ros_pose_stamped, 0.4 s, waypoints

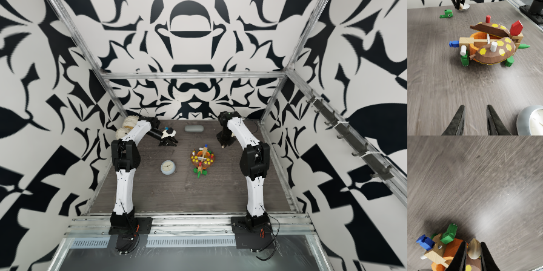R 412 -196 120, 0 1 -100, -73 -68 0, 16. L 429 118 120, -20 -83 -52, -97 22 1, 24. Camera -54 -57 801, 63 -1 -78, -1 -100 1
right_pose: {position: {x: 0.4116, y: -0.1965, z: 0.1197}, orientation: {x: -0.916, y: 0.401, z: 0.003, w: 0.002}}
right_gripper: {position: 0.0157}
left_pose: {position: {x: 0.4290, y: 0.1178, z: 0.1198}, orientation: {x: 0.545, y: -0.679, z: 0.303, w: 0.387}}
left_gripper: {position: 0.0241}

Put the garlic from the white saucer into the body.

right_pose: {position: {x: 0.3697, y: -0.0917, z: 0.1394}, orientation: {x: -0.928, y: 0.372, z: -0.001, w: 0.003}}
right_gripper: {position: 0.0000}
left_pose: {position: {x: 0.4289, y: 0.1179, z: 0.1197}, orientation: {x: 0.545, y: -0.679, z: 0.303, w: 0.387}}
left_gripper: {position: 0.0242}
